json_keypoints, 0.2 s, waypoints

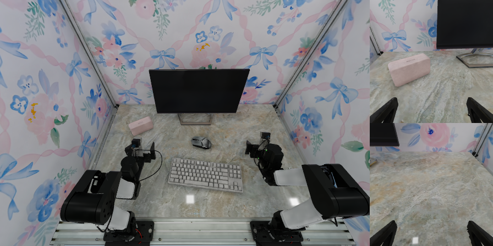R 388 -315 73, 92 -10 -38, -9 -100 4, 93. L 358 282 114, 99 -7 -13, -7 -100 1, 93. Camera -53 74 795, 63 0 -78, 0 -100 0
{"right": {"points": [277.8, -303.2, 119.0, 393.1, -258.8, 71.0, 383.2, -370.9, 75.6]}, "left": {"points": [239.3, 291.0, 129.8, 353.8, 226.1, 114.2, 361.9, 338.4, 113.2]}}

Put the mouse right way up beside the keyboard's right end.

{"right": {"points": [279.4, -292.3, 120.2, 394.7, -247.9, 72.2, 384.8, -360.0, 76.8]}}
